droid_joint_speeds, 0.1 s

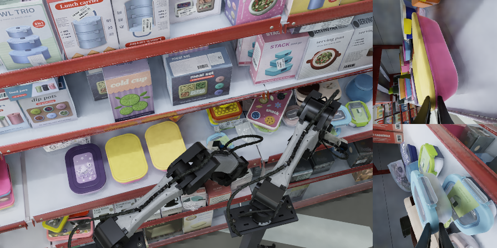R joints -48 148 52 67 8 95, 305 -610 106, 47 -74 -48, -26 41 -87, 12. L joints -65 173 120 -63 -62 -35, 307 -80 74, 72 56 -42, -26 -34 -90, 11. Camera -423 113 1562, 50 -13 -85, -25 -97 0

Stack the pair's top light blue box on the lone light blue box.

[0.00, 0.00, 0.00, 0.00, 0.00, 0.00, 1.00, 0.00, 0.03, 0.05, -0.05, 0.01, -0.02, 1.00]
